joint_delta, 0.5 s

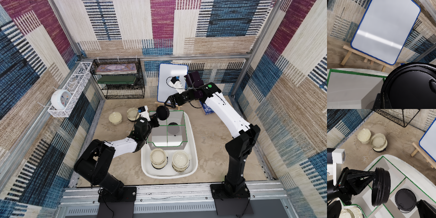R joints 29 109 122 -58 -25 0, 402 -5 318, 34 67 -65, 69 -65 -32, 92. L joints -30 89 39 41 -6 -35, 402 89 195, 89 -41 -18, -25 -79 57, 2. Camera -138 43 891, 64 0 -77, -3 -100 -2

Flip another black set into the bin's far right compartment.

R512516496531509511501 L511549546636506476498
